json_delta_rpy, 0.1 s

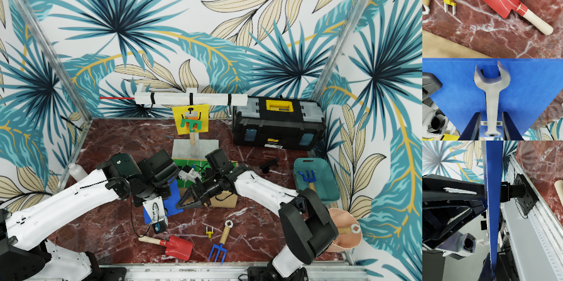R 170 18 218, -49 86 -14, 3 -14 -99, 4. L 200 84 228, 27 -8 -96, -28 94 -16, 28. Camera -108 -64 896, 62 -2 -78, 0 -100 2

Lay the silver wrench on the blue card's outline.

{"right": {"grip": 0.00}, "left": {"position": {"x": 0.2, "y": -0.6, "z": 10.6}, "rotation": {"roll": -0.2, "pitch": -0.1, "yaw": 0.0}}}
